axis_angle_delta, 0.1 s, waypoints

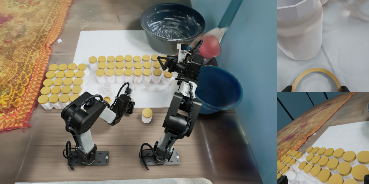R 443 -206 280, 73 68 -6, 58 -67 -47, 88. L 329 -16 15, 75 -29 -59, -35 -94 1, 55. Camera -182 -46 891, 55 -3 -83, -1 -100 3

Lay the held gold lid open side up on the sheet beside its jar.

right position: -0.1 -1.3 0.5; rotation: 0.07 1.00 0.05 0.1; gripper: 8.8
left position: -1.7 1.1 -0.1; rotation: 0.58 0.82 0.04 1.4; gripper: 7.4
